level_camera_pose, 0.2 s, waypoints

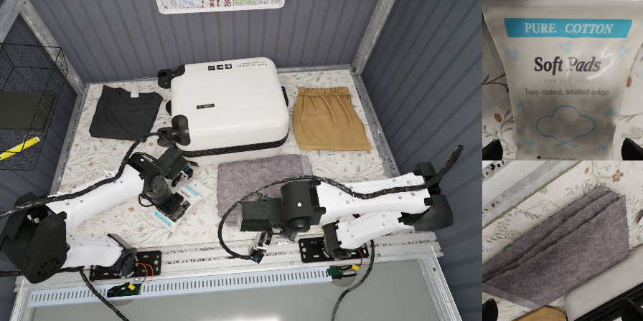R 65 728 256, -15 92 36, -88 -29 38, 93. L -223 829 321, 1 100 4, 81 2 -59, 92. Camera 878, -1 86 50, 100 1 0
R516682314485592536412471538093 L444707330501600504581502441092

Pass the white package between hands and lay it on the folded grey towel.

R515682314483592534413470539093 L445712330504600506581500441093
